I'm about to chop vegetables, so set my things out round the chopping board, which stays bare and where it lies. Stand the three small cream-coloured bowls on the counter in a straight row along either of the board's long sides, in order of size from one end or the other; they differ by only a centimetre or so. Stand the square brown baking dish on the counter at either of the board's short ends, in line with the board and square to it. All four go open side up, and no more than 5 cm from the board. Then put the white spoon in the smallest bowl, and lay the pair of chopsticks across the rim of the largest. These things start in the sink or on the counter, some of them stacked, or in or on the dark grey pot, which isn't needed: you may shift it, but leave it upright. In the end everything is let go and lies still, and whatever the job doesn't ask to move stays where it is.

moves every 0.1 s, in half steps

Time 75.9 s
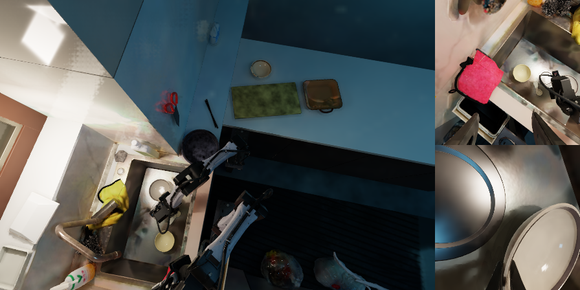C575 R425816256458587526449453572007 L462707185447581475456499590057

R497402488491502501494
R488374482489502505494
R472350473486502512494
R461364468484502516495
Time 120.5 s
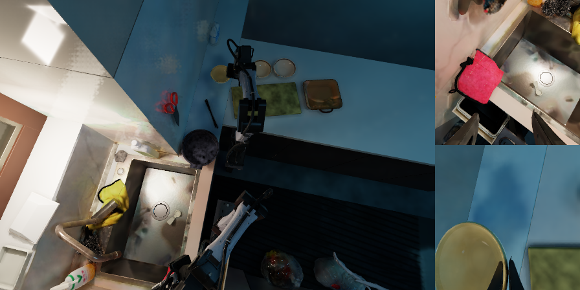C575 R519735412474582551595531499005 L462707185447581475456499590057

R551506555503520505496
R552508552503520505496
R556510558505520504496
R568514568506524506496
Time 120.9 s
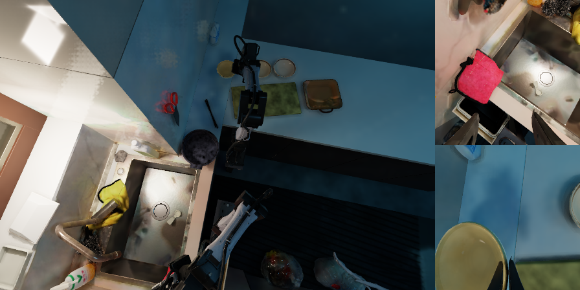C575 R527738420479581555594532490005 L462707185447581475456499590057

R554512551503518505496
R550522546503516505496
R551530550505516504496
R552536552503516505496
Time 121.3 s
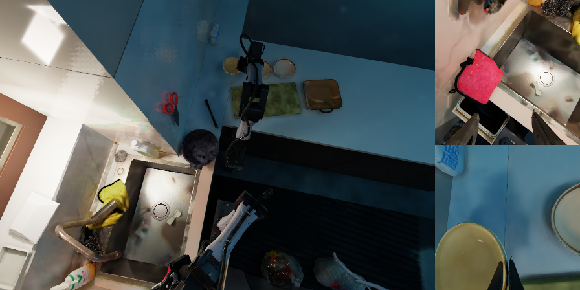C575 R534743427483580558593532484005 L462707185447581475456499590057

R541552535501512504496
R526554524502508503496
R515542512
R508556494493504504496
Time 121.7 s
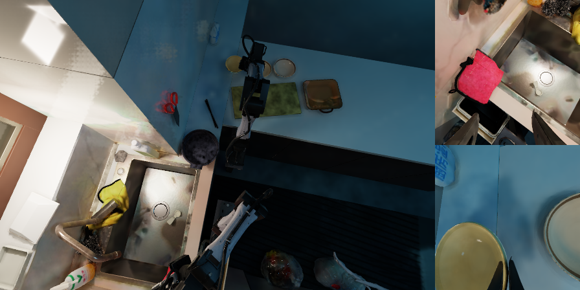C575 R538749433485578561593533481005 L462707185447581475456499590057

R508564490492504506496
R509558489493504504496
R507556486492502506496
R508548487493502504496
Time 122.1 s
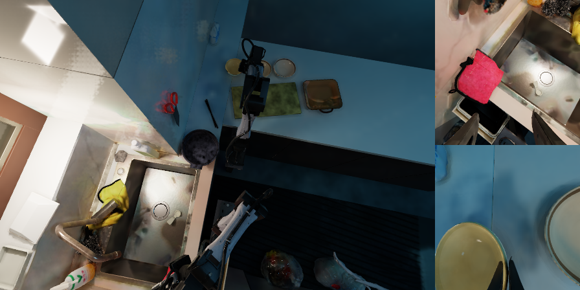C575 R538754432485578560592533480005 L462707185447581475456499590057

R508546490495502503496
R507540488493502504496
R505540487493502504496
R507540488493502504496
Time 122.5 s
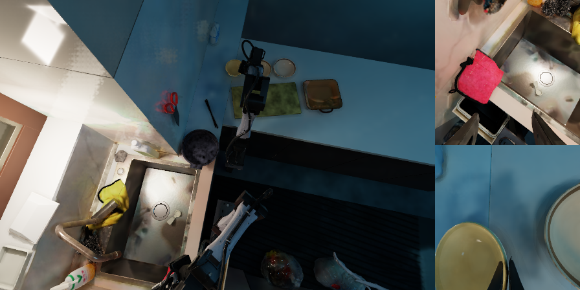C575 R538757433485578560592533480005 L462707185447581475456499590057

R505544489493502504496
R507544488493502504496
R505538487493502504496
R505530487495502503496
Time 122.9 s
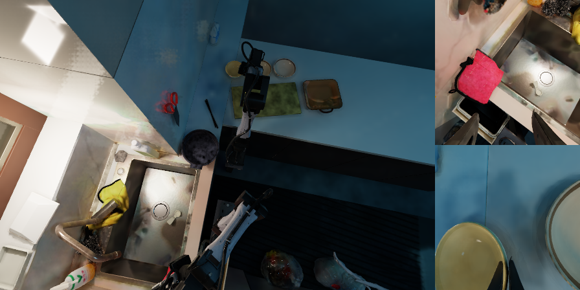C575 R538759432485579560592533480005 L462707185447581475456499590057

R505526489495502503496
R505526487495502503496
R507524488495502503496
R505524487495502503496
R505524489495502503496
R505524489495502503496
R505522489495502503496
R505524489495502503496
R505524489495502503496
R505524489495502503496
R505524489495502503496
R505524489495502503496
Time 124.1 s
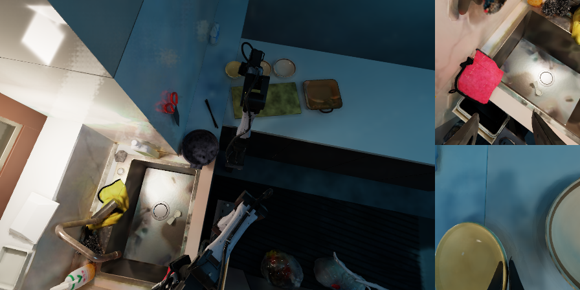C575 R538760432485579560592533480005 L462707185447581475456499590057

R505520489495502503496
R504512492
R501510494
R501510494
R501510494
R501510494
R501510494
R501510494
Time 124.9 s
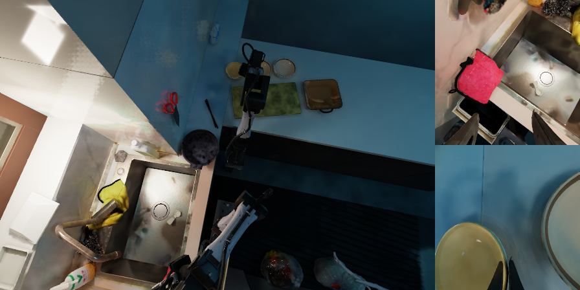C575 R539761432485579559592534479005 L462707185447581475456499590057

R499510496
R499510496
R499510496
R499510496
R499508496497500499530
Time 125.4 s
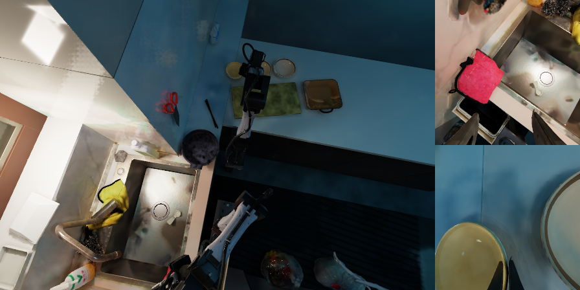C575 R539761432484579559592534479009 L462707185447581475456499590057

R499508496497500499530
R499506496497500499520
hold
hold
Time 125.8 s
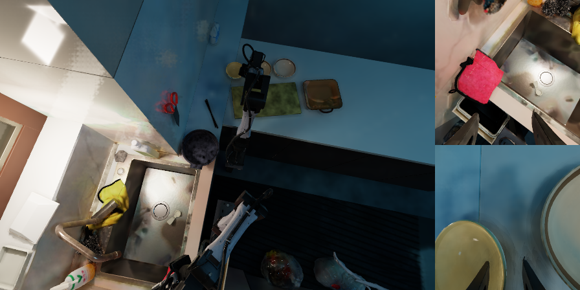C575 R539762431484580558591534478033 L462707185447581475456499590057

hold
R504476499506500498500
R506454498513500498500
R509430499518500498500
R511402505527498496500
R501388504528496495500
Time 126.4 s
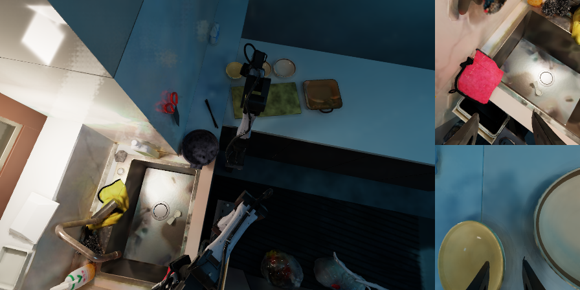C575 R541759430485578561591535478033 L462707185447581475456499590057

R492394496525494495500
R464412479514486493500
R441430463505480489500
R433442461504478488500
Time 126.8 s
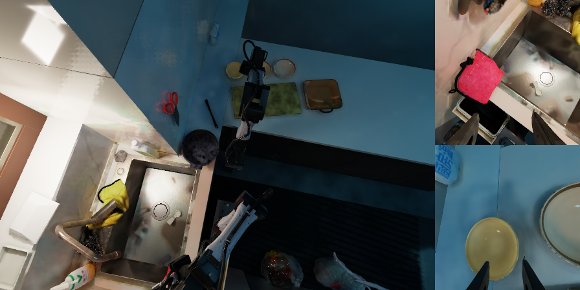C575 R537747427484575565593534484033 L462707185447581475456499590057

R427452460504474485500
R430462453502474484500
R430468446498474482500
R448470463500480486500
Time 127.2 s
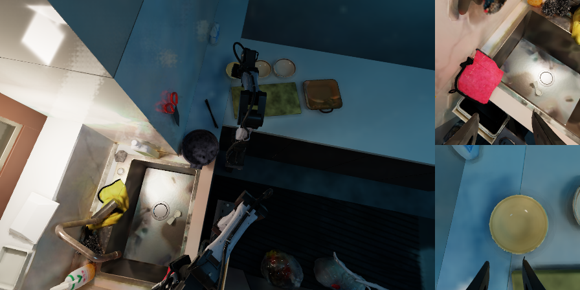C575 R525744419479578559595530495033 L462707185447581475456499590057

R453470462503480486500
R450476452500478486500
R437476439499474484500
R453474455503478486500
